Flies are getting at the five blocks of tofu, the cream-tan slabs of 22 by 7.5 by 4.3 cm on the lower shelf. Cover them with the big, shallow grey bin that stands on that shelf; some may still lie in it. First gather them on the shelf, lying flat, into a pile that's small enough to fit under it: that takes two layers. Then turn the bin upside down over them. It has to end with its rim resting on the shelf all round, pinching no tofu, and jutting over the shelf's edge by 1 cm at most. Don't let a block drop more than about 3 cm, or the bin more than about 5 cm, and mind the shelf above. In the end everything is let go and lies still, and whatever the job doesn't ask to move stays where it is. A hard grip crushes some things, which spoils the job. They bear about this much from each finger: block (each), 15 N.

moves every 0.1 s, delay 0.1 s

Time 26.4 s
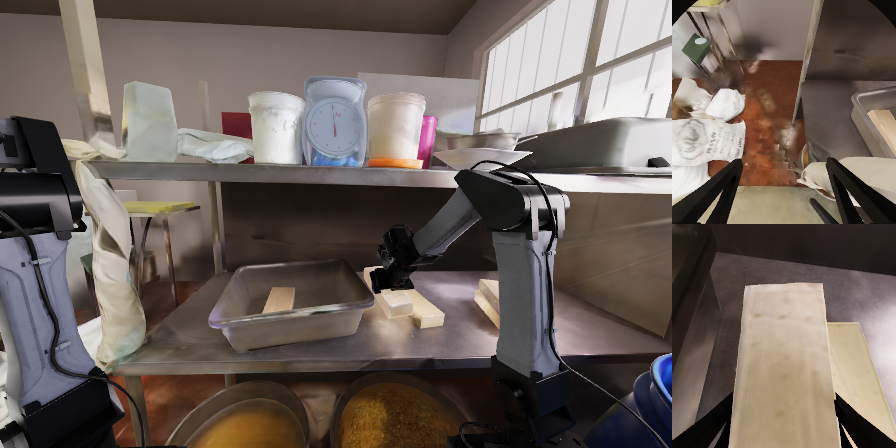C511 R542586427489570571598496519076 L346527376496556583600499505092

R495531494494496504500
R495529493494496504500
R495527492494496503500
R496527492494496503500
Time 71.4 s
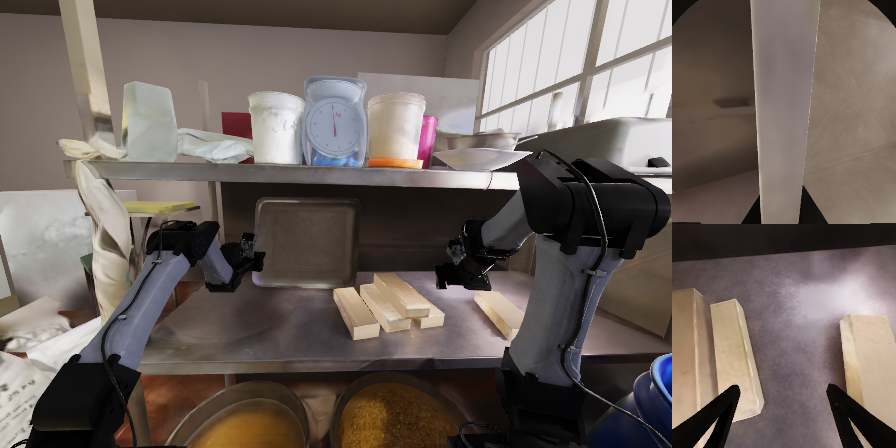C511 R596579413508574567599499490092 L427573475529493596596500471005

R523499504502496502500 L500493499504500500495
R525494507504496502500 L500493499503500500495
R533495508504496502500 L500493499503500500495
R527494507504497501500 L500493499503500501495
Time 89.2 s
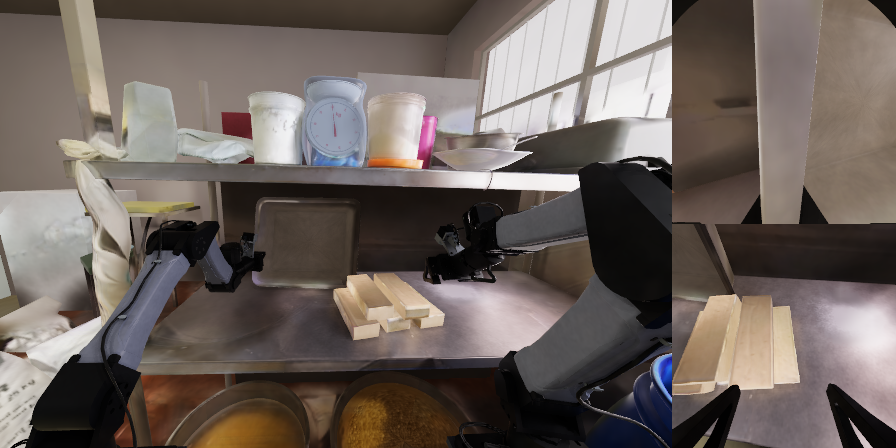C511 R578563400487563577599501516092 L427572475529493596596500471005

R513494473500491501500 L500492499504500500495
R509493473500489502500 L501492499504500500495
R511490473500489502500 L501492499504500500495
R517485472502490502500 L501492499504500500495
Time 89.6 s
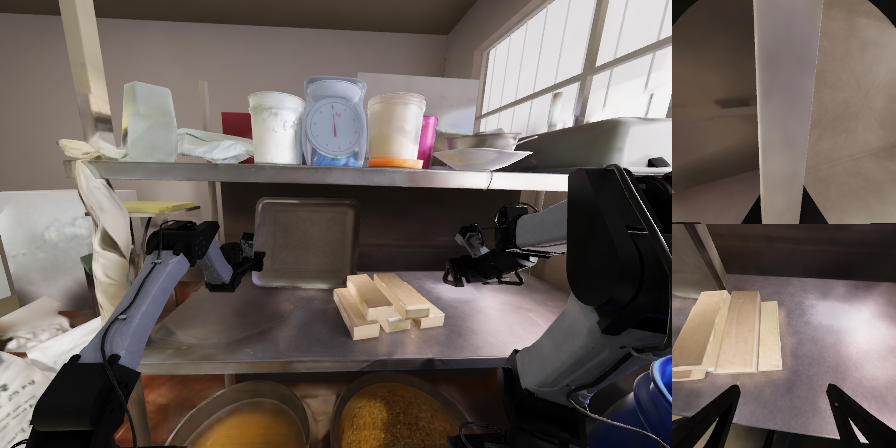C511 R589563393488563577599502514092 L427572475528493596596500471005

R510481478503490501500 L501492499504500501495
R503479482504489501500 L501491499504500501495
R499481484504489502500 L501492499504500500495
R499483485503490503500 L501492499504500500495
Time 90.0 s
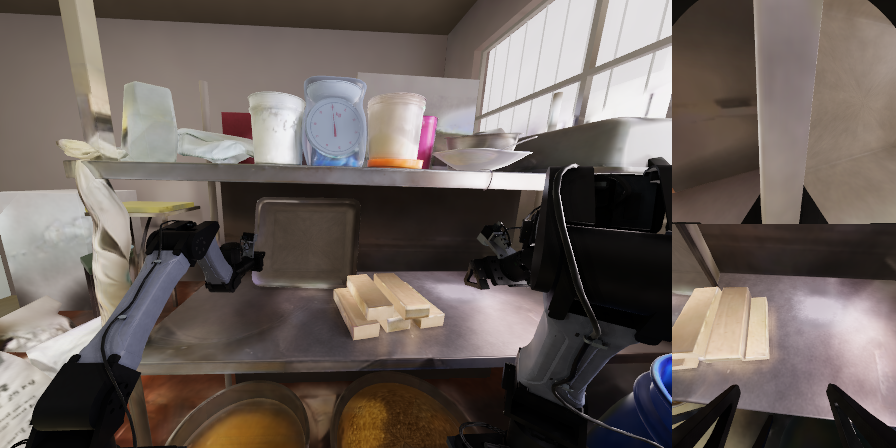C511 R597559387488561578599500515092 L427572475528493596596500472005

R499486487503491503500 L500491499504500501495
R495488489502491503500 L500492499504500501495
R493488491502491503500 L500491499504501500495
R492487492502492503500 L500492499504501500495
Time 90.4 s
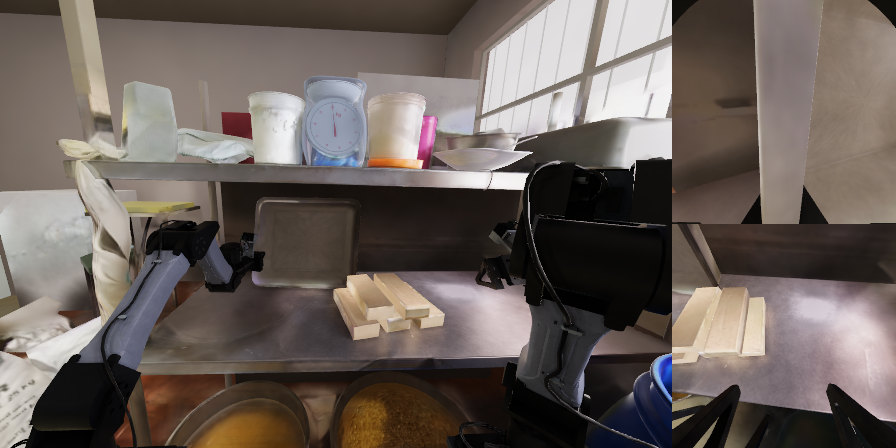C511 R602557384487561578599500516092 L427572475528493596596500472005

R492488493503493503500 L501492499504501500495
R492488493503493504500 L501491499504501500495
R493488493503494504500 L501492499504501500495
R492488494502494504500 L501491499504501500495
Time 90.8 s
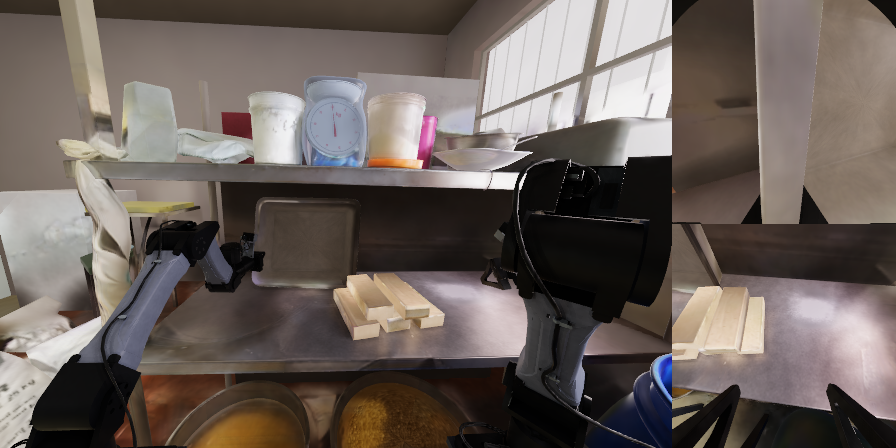C511 R604556383487560579599500517092 L427572475528493596596500472005

R489489496502494503500 L501491499504501500495
R487490497502494504500 L501492499504501500495
R487490497502494504500 L501492499504501500495
R487490498502494504500 L501491499504501500495
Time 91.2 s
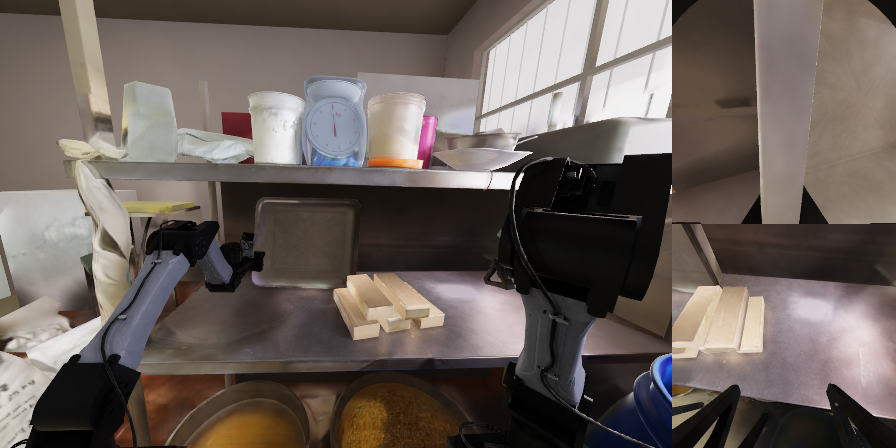C511 R604556382486560578598500518092 L427572475528493596596500472005

R488490498503495504500 L501491499504501500495
R489492498502496503500 L501491499504500500495
R491496497501497503500 L500491499504500500495
R494497498 L500491499504500500495
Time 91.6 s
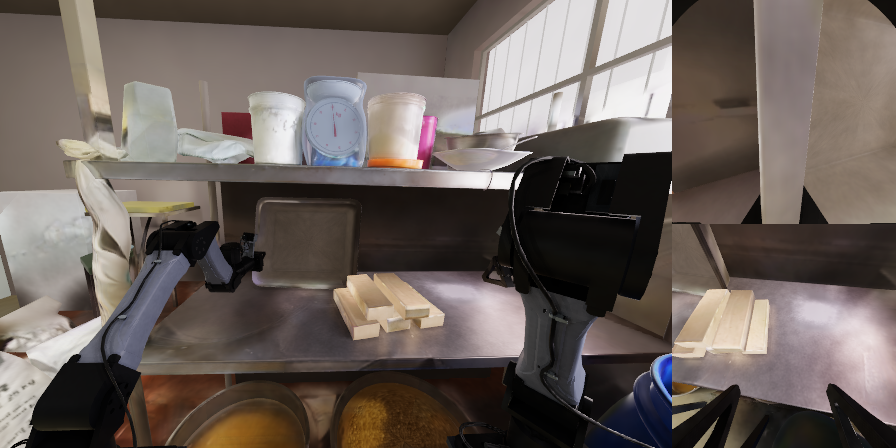C511 R602554382482559579598502521092 L427572475529493595596500471005

R497497499 L500491499504500500495
R499498499 L500491499504500500495
L500491499504500500495
L500491499504500500495
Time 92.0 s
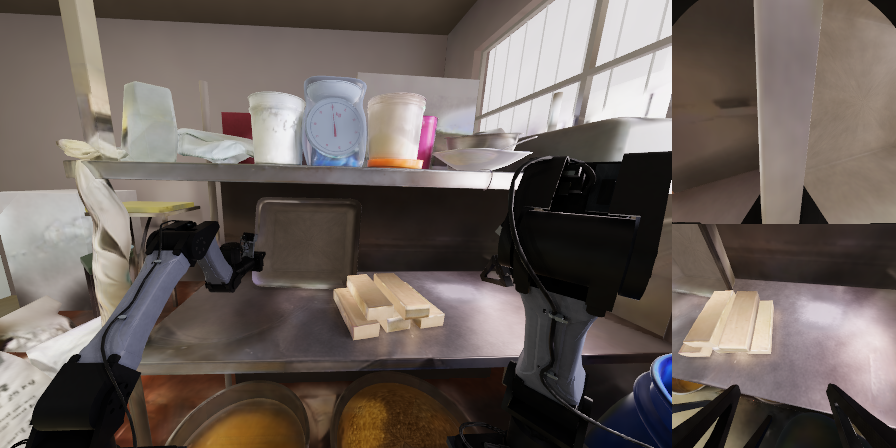C511 R601554382480558579597503522092 L427572475529493595596500471005

L500492499504500500495
L500491499504500500495
L500491499504500500495
L500491499504500500495
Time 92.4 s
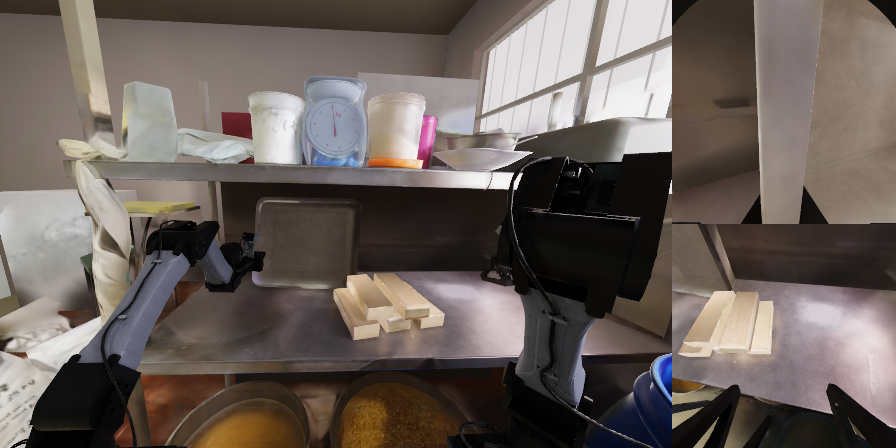C511 R601554382480558579597503522092 L427572475529493595596500471005

L500491499504500500495
L513484502510500501495
L526477504517501503495
L529473506520500503495
L540468505523500504495
L545464502525500506495
L543464501525499506495
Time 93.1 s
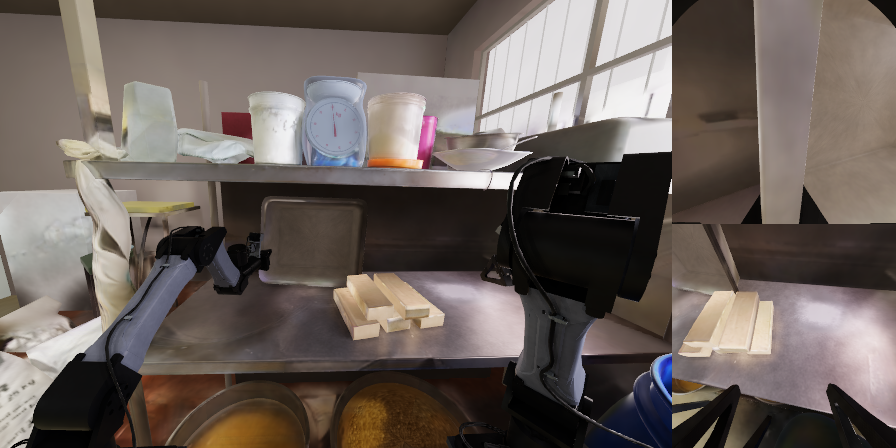C511 R601554382480558579597503522092 L437568478533479592595506468005

L541465498525497506495
L537468497524495505495
L535470498523493505495
L521478499517491503495
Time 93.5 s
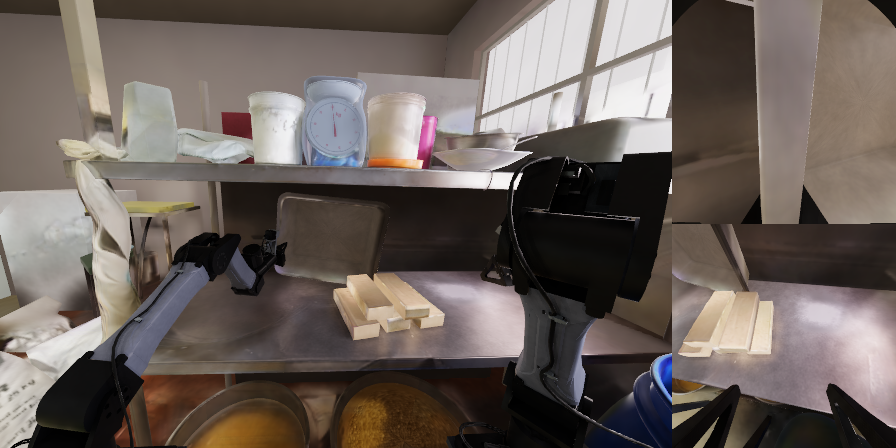C511 R601554382480558579597503522092 L453560477540462583592519465005

L521481498516490503495
L522483498515489502495
L526482499517488503495
L520486499514487502495
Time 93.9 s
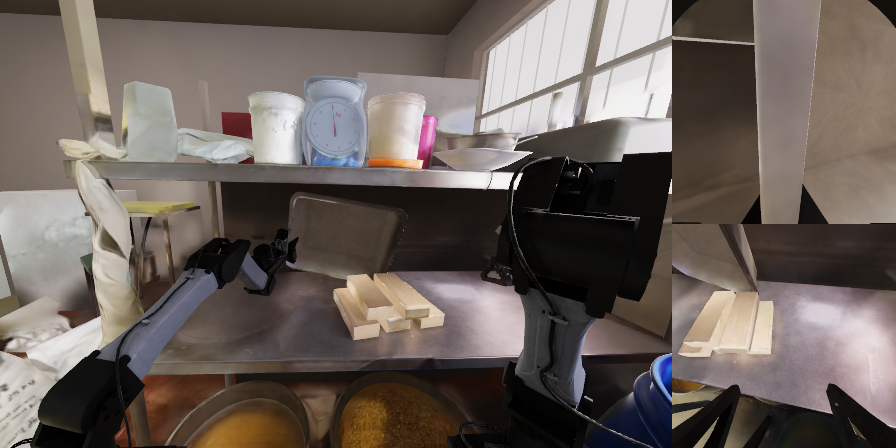C511 R601554382480558579597503522092 L464555476543452576590528467005

L523486496515488503495
L525486494516488503495
L528486493518487504495
L520490495514487502495
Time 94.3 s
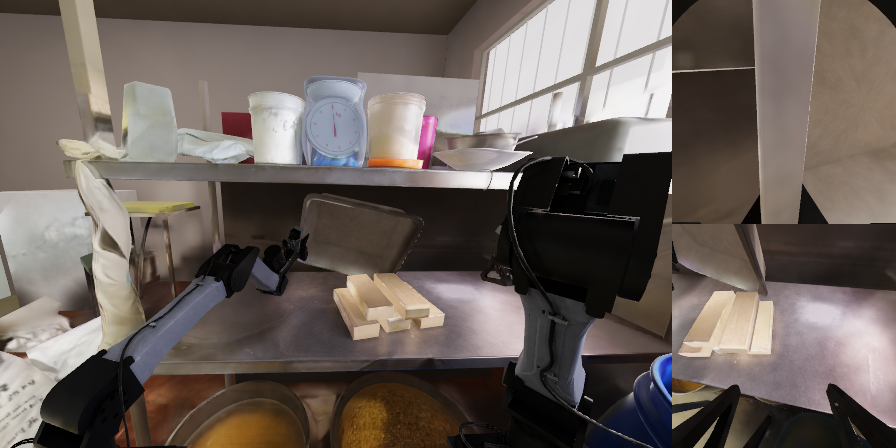C511 R601554382480558579597503522092 L476551474546443568588537471005

L521490491514487503495
L523489489514488504495
L525488488516488505495
L528486484518489506495
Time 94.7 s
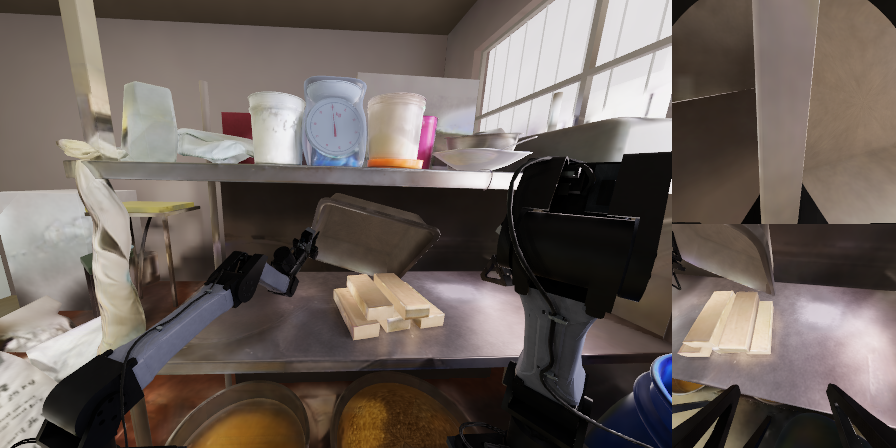C511 R601554382480558579597502522092 L486547470549436559586545477005

L530486481518489507495
L529486481517490506495
L529486480517490507495
L528487480517491507495
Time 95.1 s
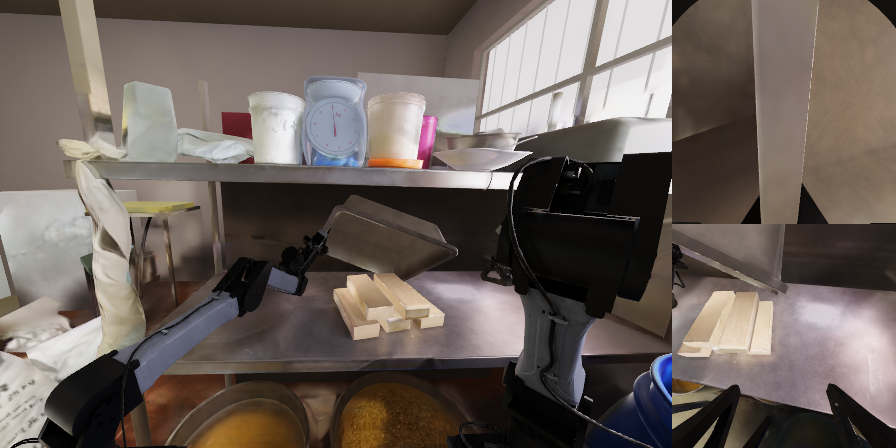C511 R601553382480558579597502522092 L498542461557431544581556484005

L523488484514490506495
L523489484515491506495
L523489484515491507495
L518491491512490505495
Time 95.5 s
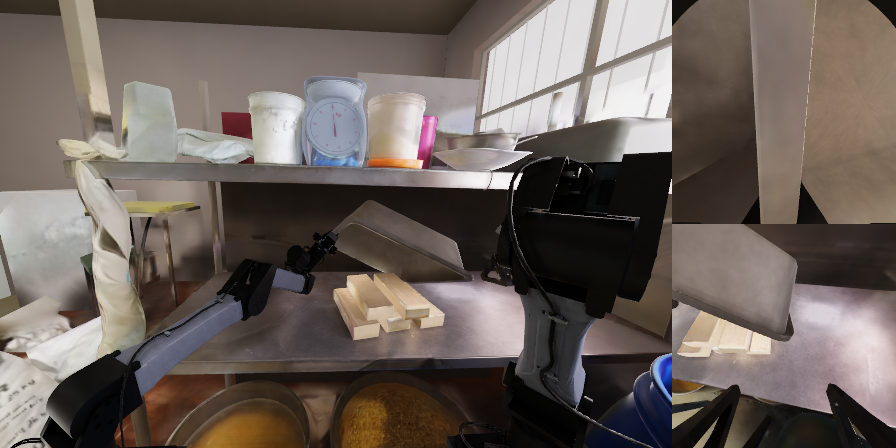C511 R601554382481558579597502522092 L508538451567431526573567491005

L520492490512491506495
L523490491512491507495
L518491498508490505495
L520490499508491506495
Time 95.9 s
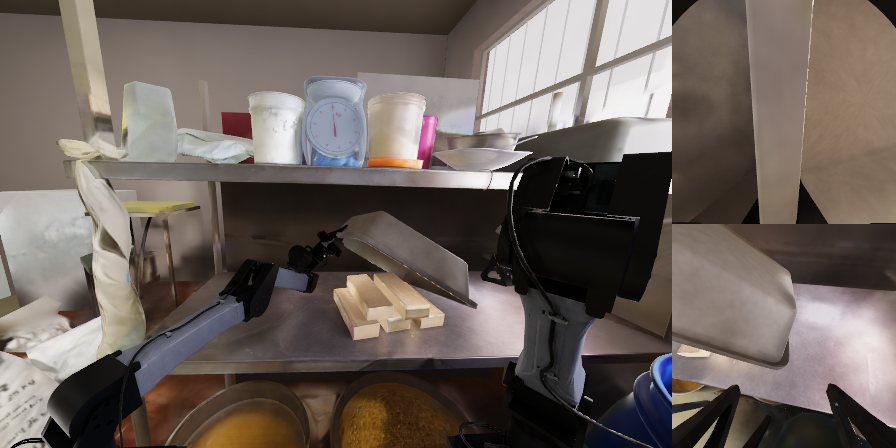C511 R601554382481558579597502522092 L513537441574433510567574501005

L520489502506492506495
L520487505504492506495
L517486511501491504495
L516486515498491503495
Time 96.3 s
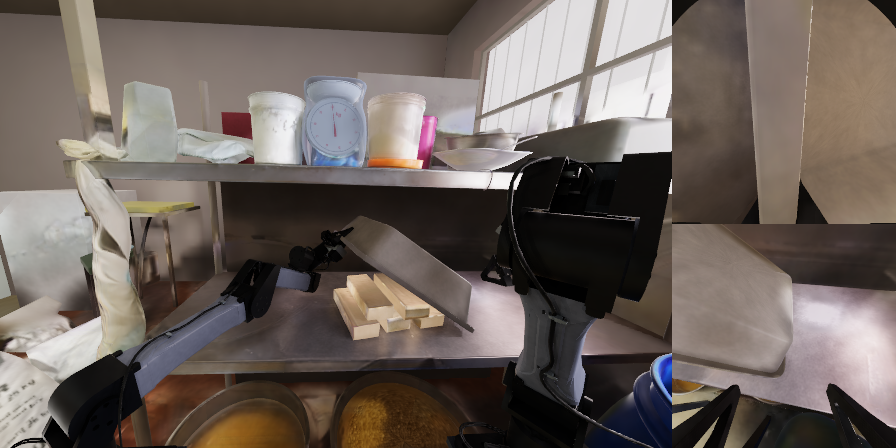C511 R601554382481558579597502522092 L517538433579439496561578511005

L515485518496491502495
L515484519496491502495
L517484516498491503495
L518485514499492504495
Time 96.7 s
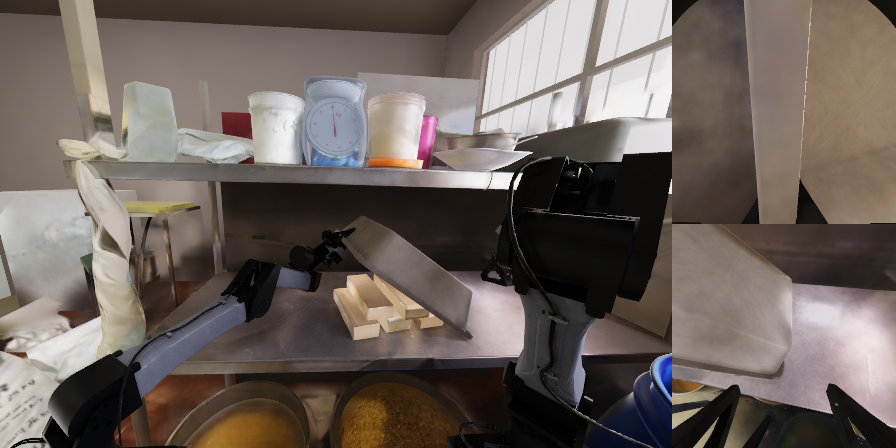C511 R601554382481558579597502522092 L518537432580440494560579511005

L519486511500492504495
L520487509502493505495
L520487508502493505495
L519488509502493505495
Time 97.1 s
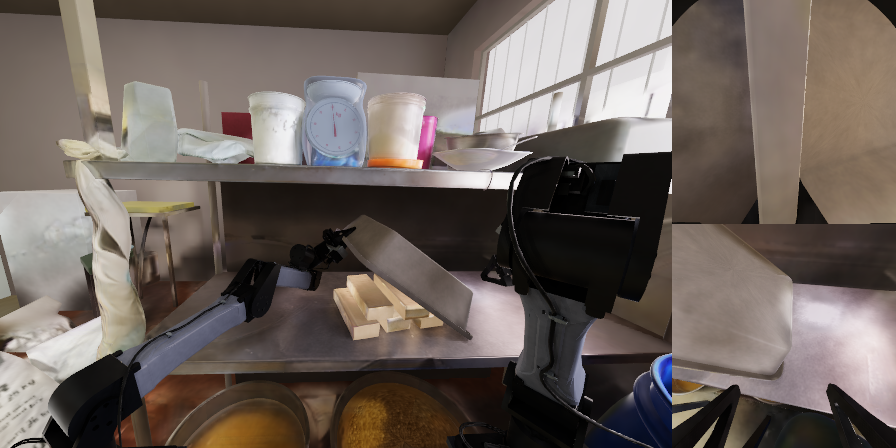C511 R601554382481558579597502522092 L518536431580441492560579512005

L518492512500492505495
L518493513500492504495
L518493514499492504495
L518493514499492504495
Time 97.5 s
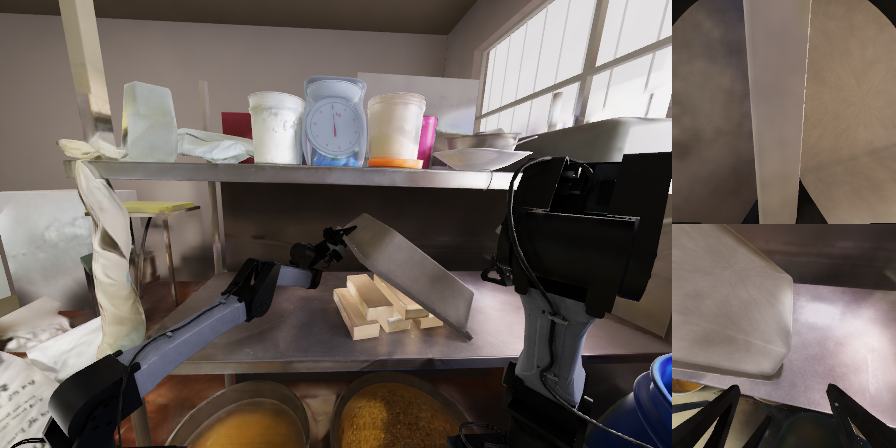C511 R601554382481558579597502522092 L519535430580441490560579513005

L516496517498491504495
L514499519497491504495
L511502521496491503495
L507507523494491502495
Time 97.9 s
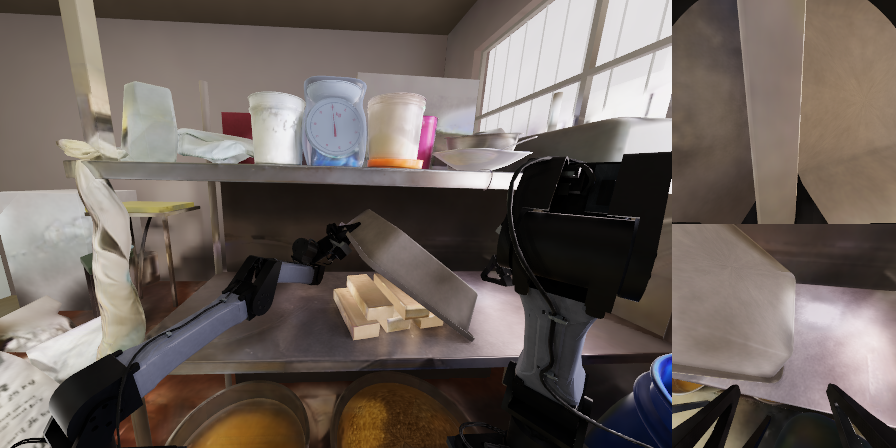C511 R601554382481558579597502522092 L522531428582443488558580516005

L504510524494492502495
L502509521494493501495
L500507516497494501495
L499505510500495500495
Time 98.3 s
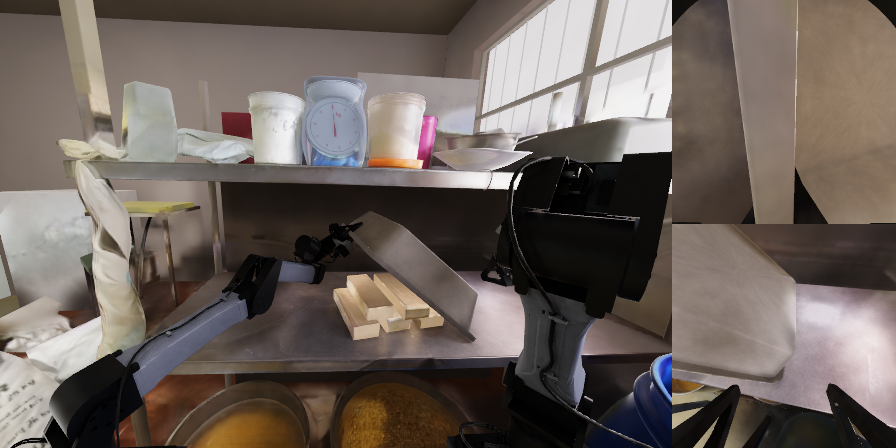C511 R601554382481558579597502522092 L523533432583444495556582513005

L498504507501496500495
L497504505501497500495
L497504503
L498503500
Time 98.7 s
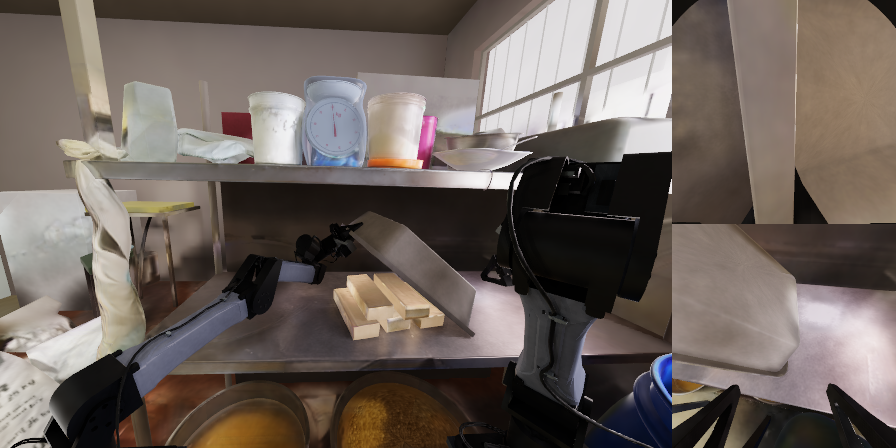C511 R601554382481558579597502522092 L524533434583444498556582515005

L499503499
L500503498
L500502498
L500502498
L500502498
L500502498
L500502498
L500502498
L500502498
L498508498499501506514
L495515498497501511505
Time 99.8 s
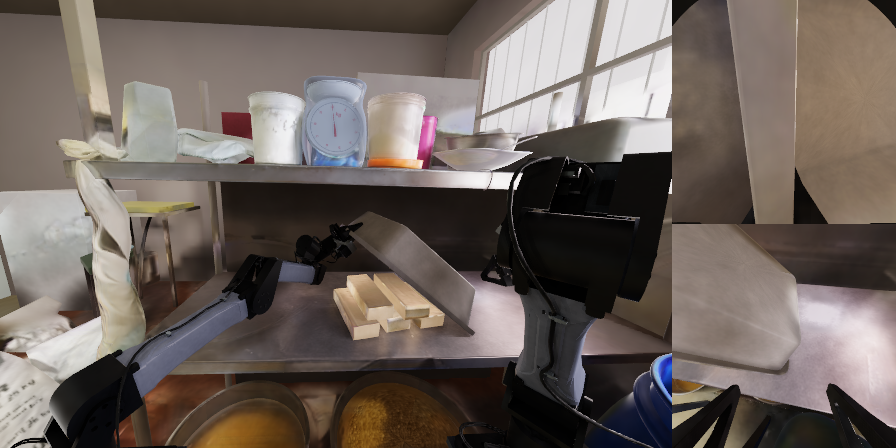C511 R601554382481558579597502522092 L523534434583444498556581517007

L493520499494501516507
L495523499491503519500
L495528499491503520509
L493532500490503521506
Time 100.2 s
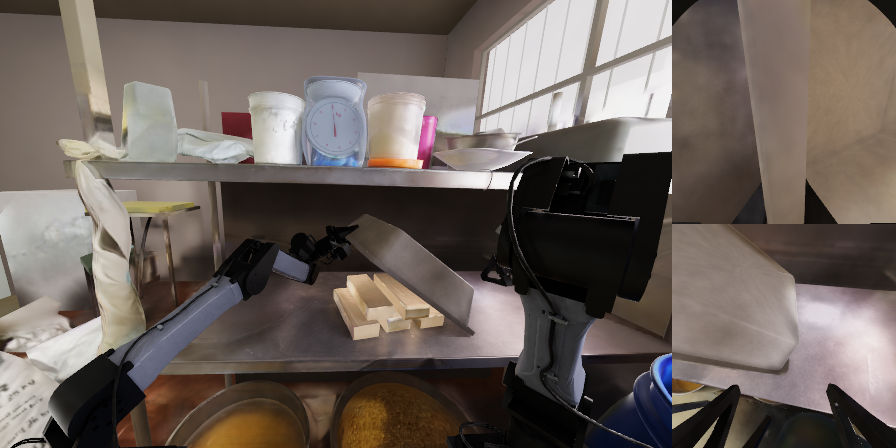C511 R601554382481558579597502522092 L520537433588453502546587517017

L488540500488501522513
L484546499486500523510
L481551498486499522513
L479554496487499520508
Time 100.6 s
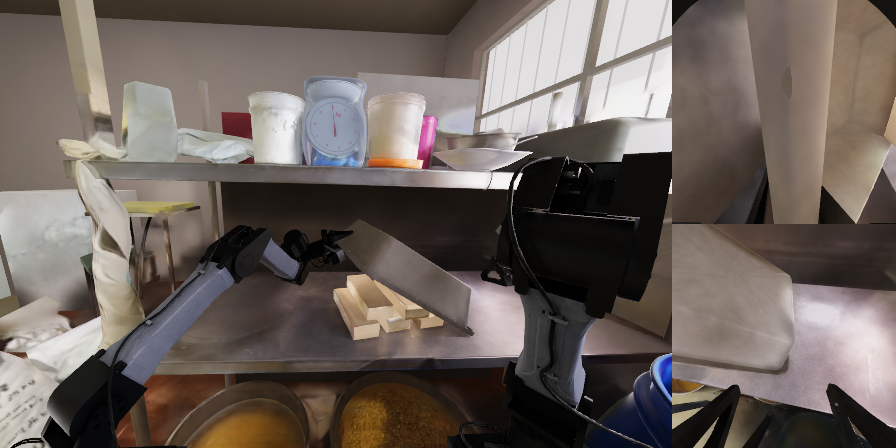C511 R601554382481558579597502522092 L515546433595469508529595513034

L484544497489501516500
L483545495489501515507
L481556496487501517506
L482556496486501515500
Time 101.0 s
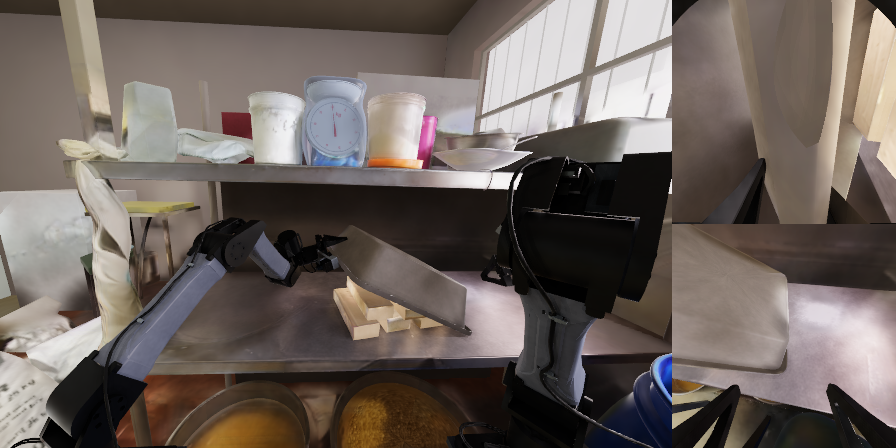C511 R601554382481558579597502522092 L510553432597479513520597515047

L482558495485501515505
L479568495483500516500
L481567495483501515500
L481570495482500514500
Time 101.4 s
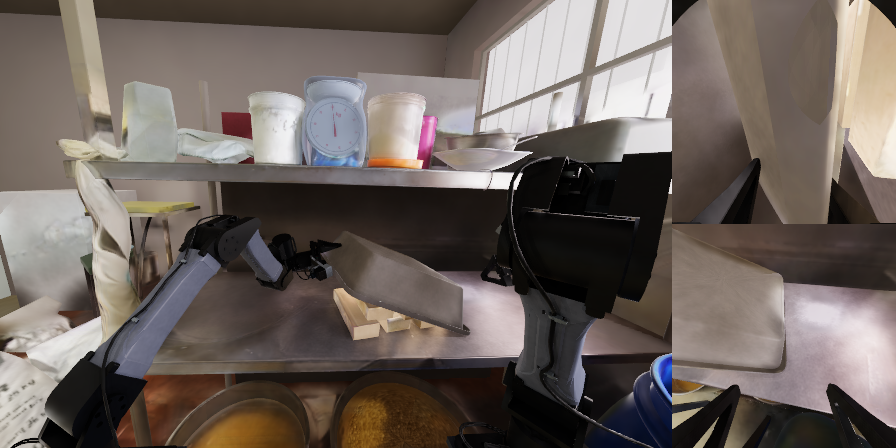C511 R601554382481558579597502522092 L506558430597484517513598516055

L479578495482499514500
L481577496482500514500
L483573498482500513500
L486570499482501512509
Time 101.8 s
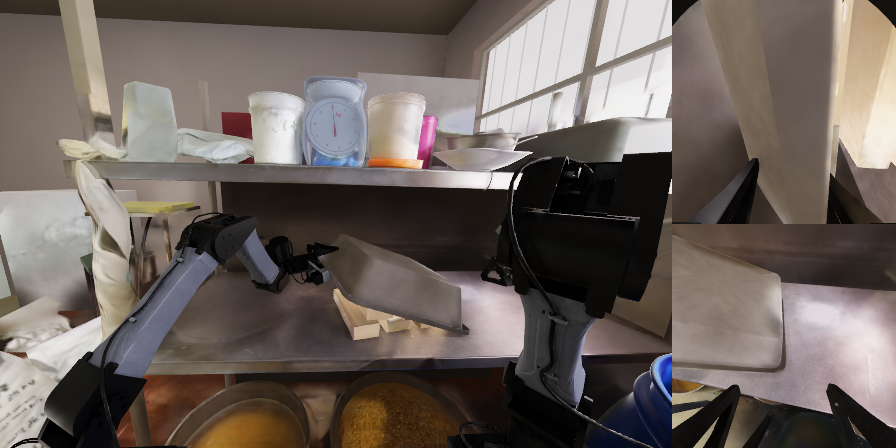C511 R601554382481558579597502522092 L504560429597486518511598516057

L485572499481501513500
L486571499481501512514
L482581497479499514500
L485575494479500512495
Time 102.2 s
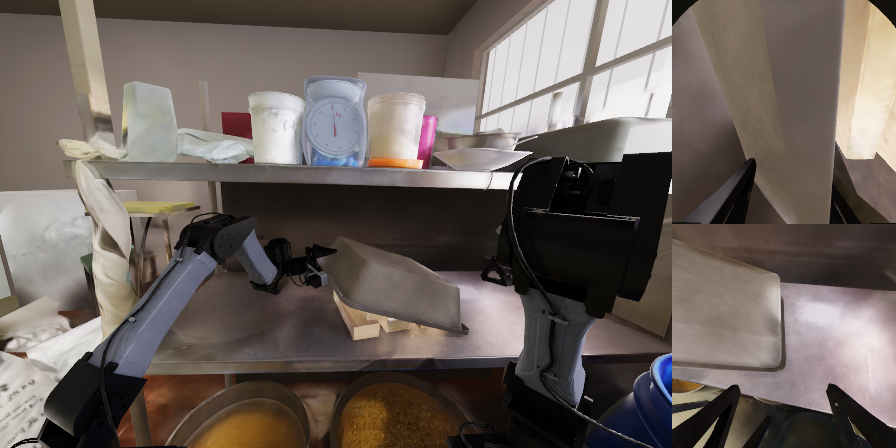C511 R601554382481558579597502522092 L501566431597492521505599515071

L486576491481500512495
L488572492481500511500
L488574492480500512500
L487578491479499515500
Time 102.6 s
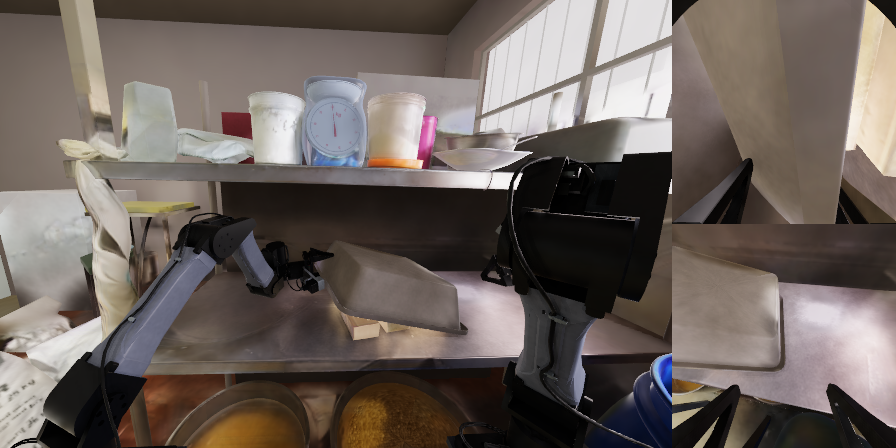C511 R601554382481558579597502522092 L500567430597492522504599517070

L487577492478499515500
L488576492478499515500
L489574492478500513508
L489574492478500513500
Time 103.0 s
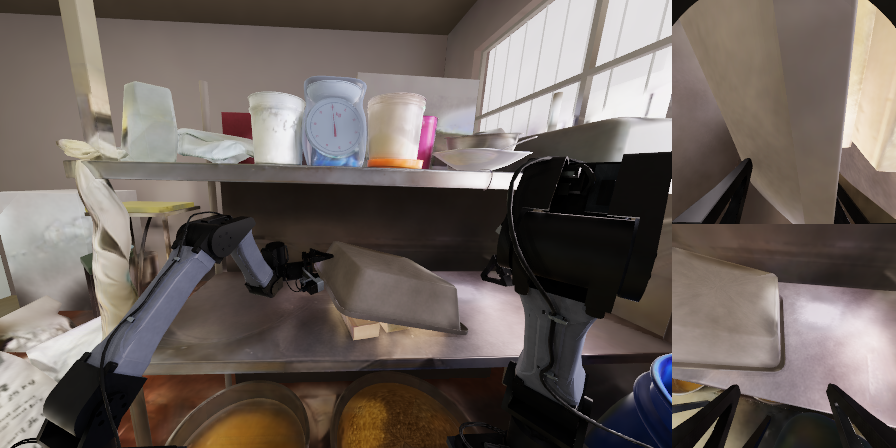C511 R601554382481558579597502522092 L499568430597494523502598517072

L490574491478500512500
L491571491477500511508
L489575491476498514500
L490571492476497518508
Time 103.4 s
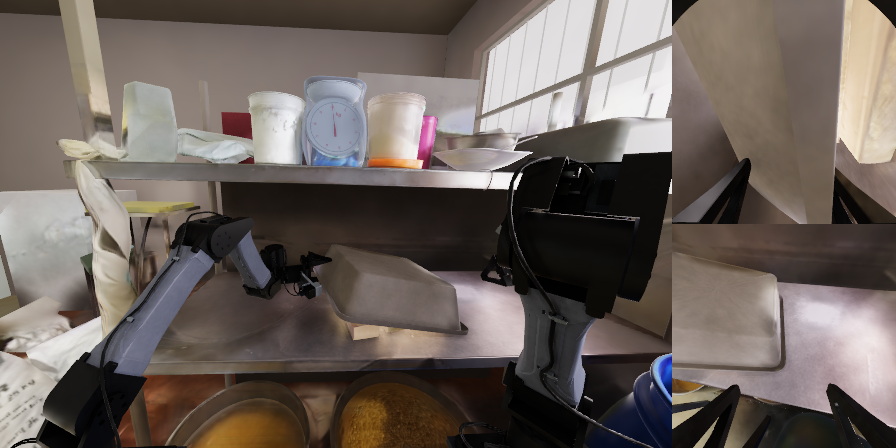C511 R601554382481558579597502522092 L497574429597499524497599517075

L491565493475495521500
L493552494476494523508
L495531493480494521500
L498500493488498512500
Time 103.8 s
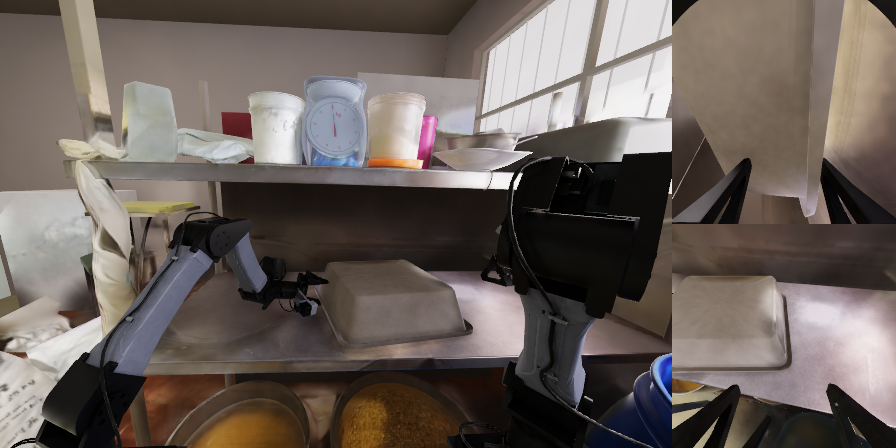C511 R601554382481558579597502522092 L492592429592525530474596501074

L497496491490500506500
L488490488491500500500
L480486485491499497500
L482485486491499496500
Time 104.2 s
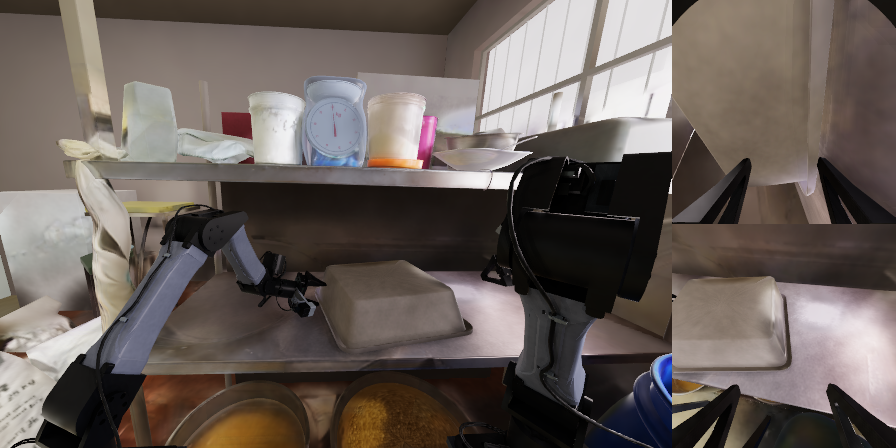C511 R601554382481558579597502522092 L487594429588533534465594499074

L486482487492499496500
L492480488493500495500
L494478486494500495500
L494477489495500494500
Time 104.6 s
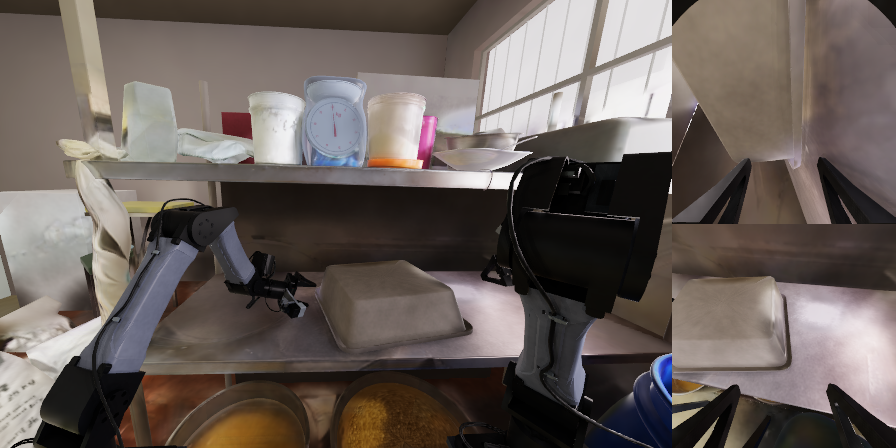C511 R601554382481558579597502522092 L480593427586535538464593496074

L496476491495500494500
L499476492496501494500
L501475492497501493500
L501476492497502493500
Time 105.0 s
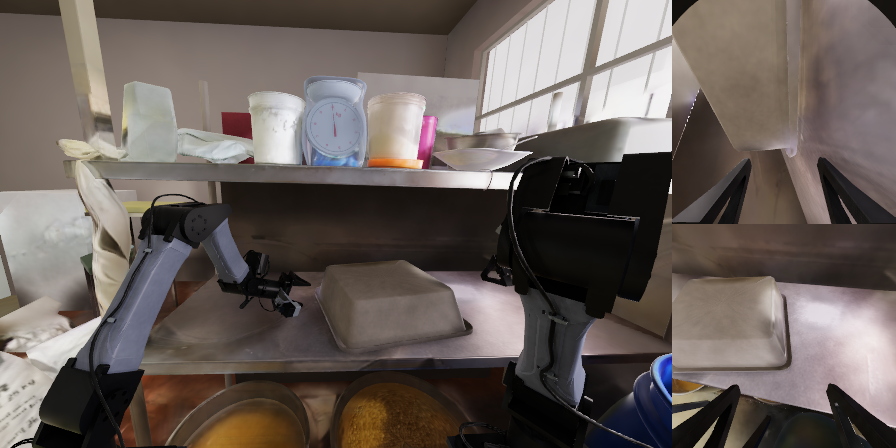C511 R601554382481558579597502522092 L476592426584536540463593494074

L501476492497502493500
L503476494497502493500
L506476493497503493500
L509477494497503493500
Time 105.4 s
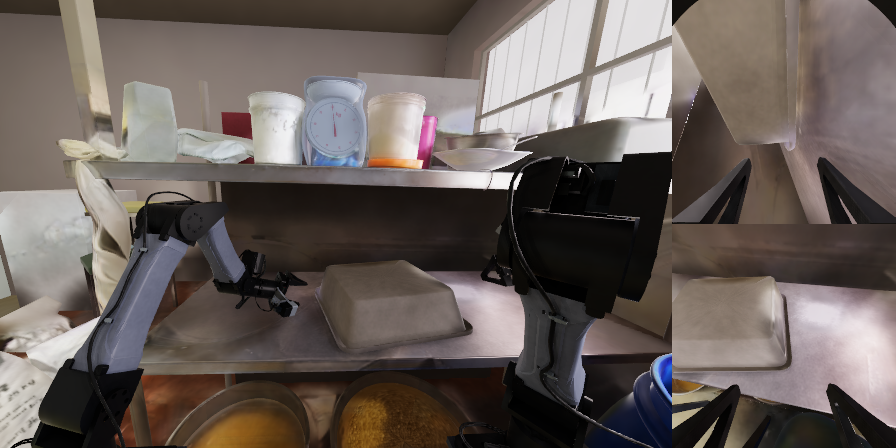C511 R601554382481558579597502522092 L474592426584535542464593494074

L509479493497503493500
L509480494496503493500
L509479494496504493500
L509480494496504493500
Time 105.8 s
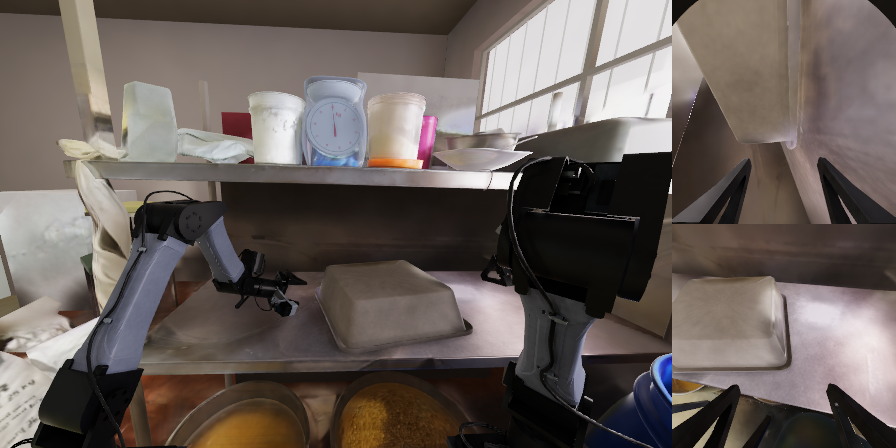C511 R601554382481558579597502522092 L474590426584535543464593495074

L509486494495503494500
L507494495494502495500
L504499497494501496500
L503500498495500497500
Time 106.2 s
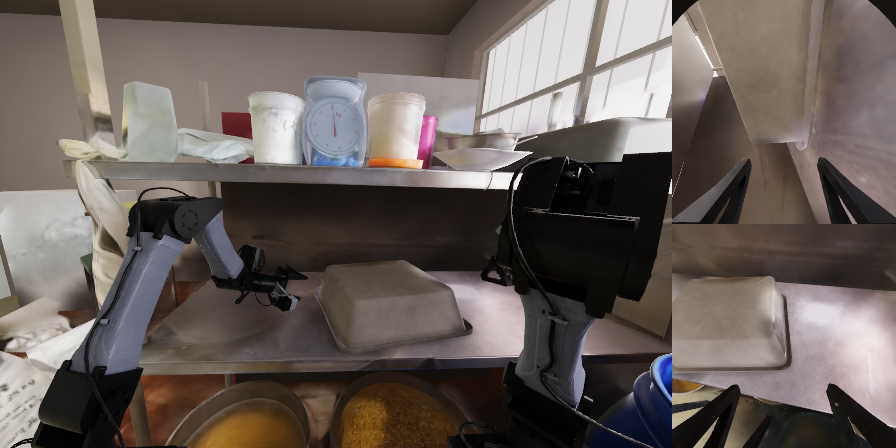C511 R601554382481558579597502522092 L475586425586532540468595495074

L502501500497500499500
hold
hold
hold
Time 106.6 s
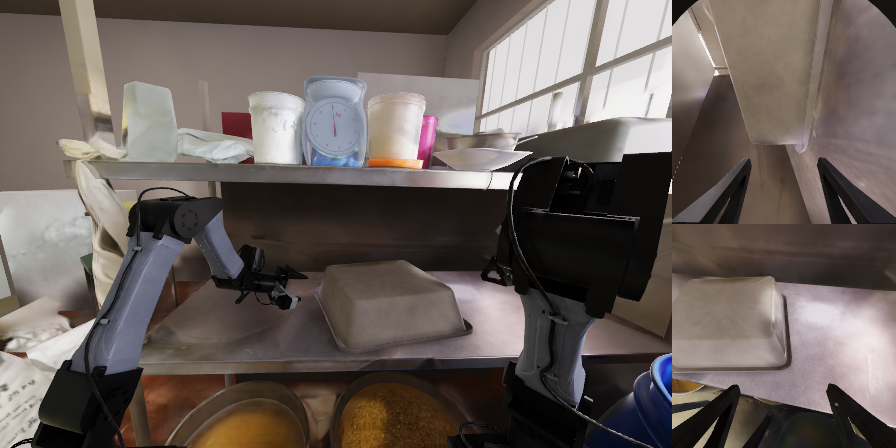C511 R601554382481558579597502522092 L475586424587531539469595492074

L501501501
L501502500
L501503500
L501503499
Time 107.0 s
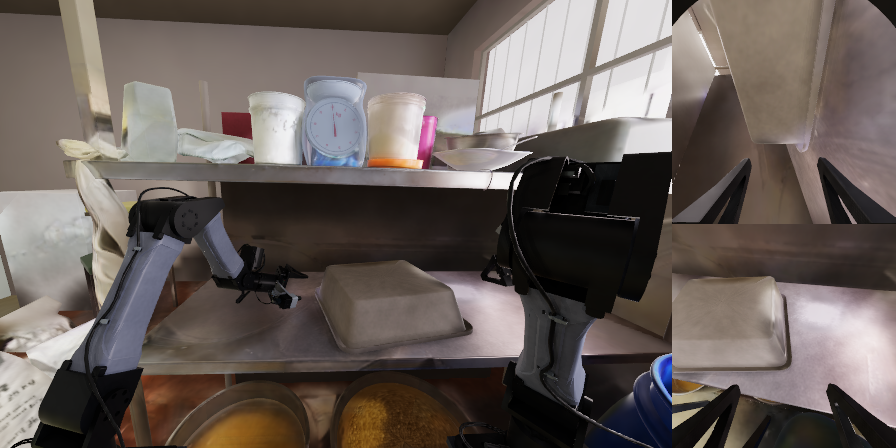C511 R601554382481558579597502522092 L476585425587531539469595492074

L500503500
L500503500
L499502501
L499502501
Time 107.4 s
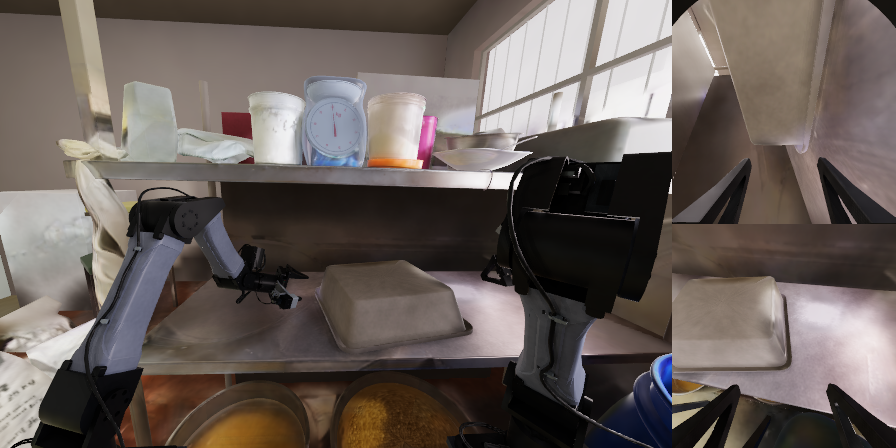C511 R601554382481558579597502522092 L476586424587531539469595492074

L499502501
L499502501
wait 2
L499502500
L499502500
L499502500
hold
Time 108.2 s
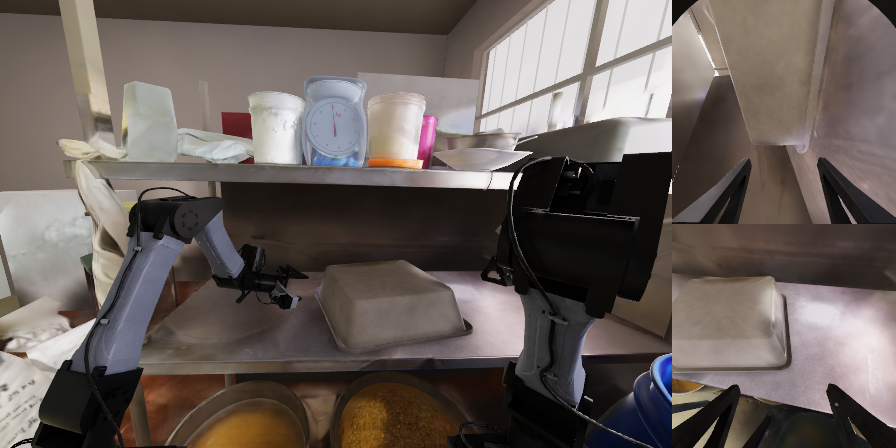C511 R601554382481558579597502522092 L476586424587531539469595493074

hold
hold
hold
hold
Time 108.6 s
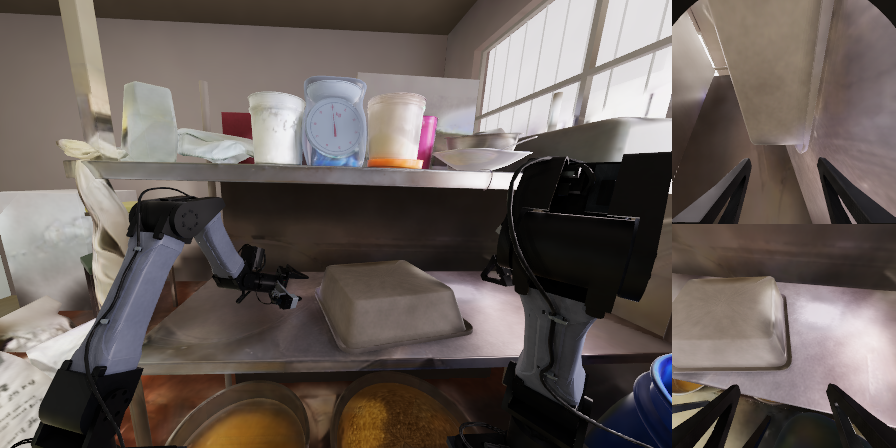C511 R601554382481558579597502522092 L476586425587531539469595493074

done
